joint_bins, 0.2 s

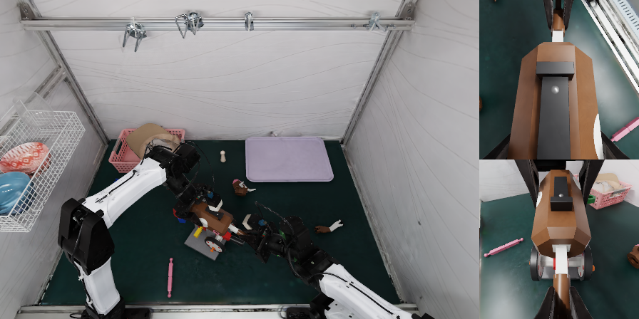R joints 39 49 19 5 -24 -13, 201 -79 162, 43 82 -39, 88 -47 1, 15. L joints -29 107 97 -75 33 88, 264 43 179, -24 -49 -83, -89 45 -1, 68. Camera -125 -61 900, 65 -1 -76, -1 -100 0

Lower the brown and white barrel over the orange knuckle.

132 135 131 132 133 130 0 128 128 128 127 126 128 75
